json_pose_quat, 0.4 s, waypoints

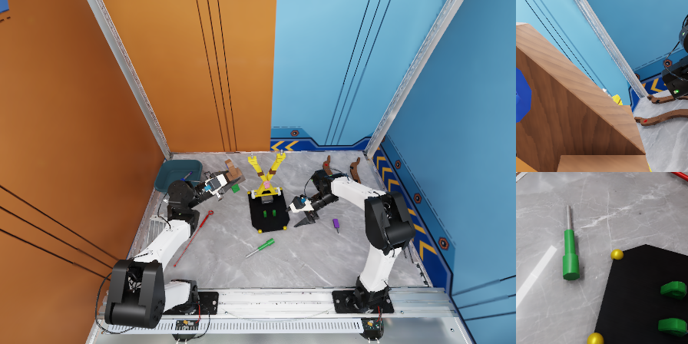R 281 -80 100, -24 78 -58, 92 37 10, 69. L 328 136 320, 48 -86 14, -67 -47 -58, 33. Camera -129 51 876, 64 1 -76, 0 -100 -1
{"right": {"position": [0.281, -0.080, 0.100], "rotation": [0.352, -0.479, -0.748, -0.295], "gripper": 0.069}, "left": {"position": [0.328, 0.136, 0.320], "rotation": [0.166, 0.436, -0.488, 0.737], "gripper": 0.033}}

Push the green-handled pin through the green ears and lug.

{"right": {"position": [0.263, -0.068, 0.078], "rotation": [0.374, -0.456, -0.770, -0.243], "gripper": 0.068}, "left": {"position": [0.330, 0.137, 0.323], "rotation": [0.155, 0.432, -0.487, 0.743], "gripper": 0.000}}
